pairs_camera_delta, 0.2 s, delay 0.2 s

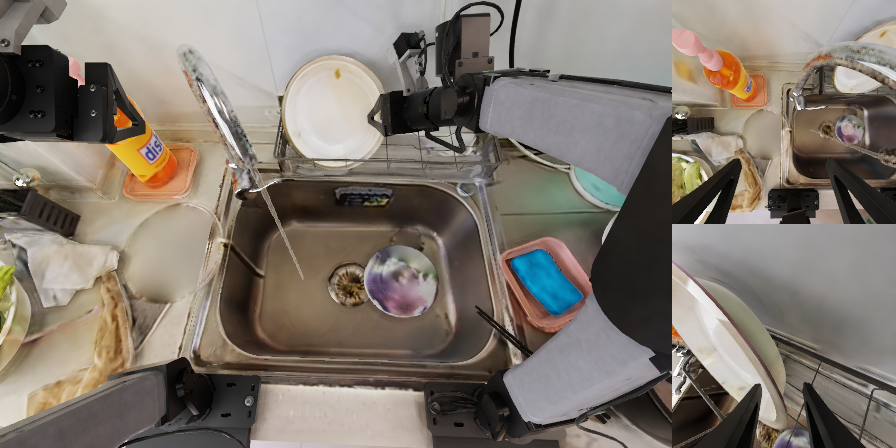R 88 -205 554, -48 -22 85, 87 -26 42, 44. L -261 -107 311, 4 -4 100, 100 1 -4, 92. Camera 750, -1 -44 -90

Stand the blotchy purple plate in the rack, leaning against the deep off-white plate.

R: position x=+20 y=+28 z=-39 rotation rx=-3.2 ry=+0.5 rz=-4.3 grip=+1 | L: position x=+0 y=+0 z=+0
